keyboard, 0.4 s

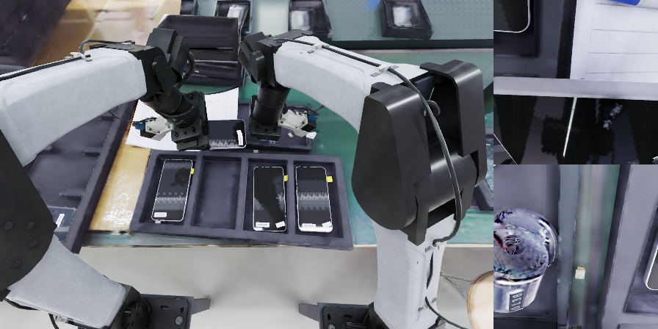R 19 479 343, -14 99 7, -4 6 -100, 0. L -113 450 335, 26 94 21, -12 -19 97, 76. Camera 551, -2 88 48, 100 3 0

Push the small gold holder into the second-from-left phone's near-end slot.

R> a7 s4 k1 j2 L> x17
